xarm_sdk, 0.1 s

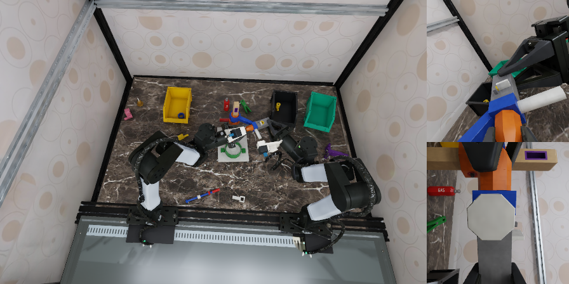R 353 -146 189, 78 63 3, -3 -1 100, 24. L 323 -56 188, 41 -91 0, -81 -37 -46, 23. Camera -156 48 978, 46 3 -89, 5 -100 0
right.set_servo_cartesian([353.1, -145.8, 189.1, 88.2, 1.0, 129.0])
right.set_gripper_position(217)
left.set_servo_cartesian([323.1, -56.5, 188.2, -89.7, -62.8, -155.9])
left.set_gripper_position(208)

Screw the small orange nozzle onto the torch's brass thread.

right.set_servo_cartesian([353.0, -145.7, 189.2, 88.2, 0.9, 129.0])
right.set_gripper_position(0)
left.set_servo_cartesian([322.8, -56.5, 189.8, -89.3, -47.5, -155.8])
left.set_gripper_position(167)
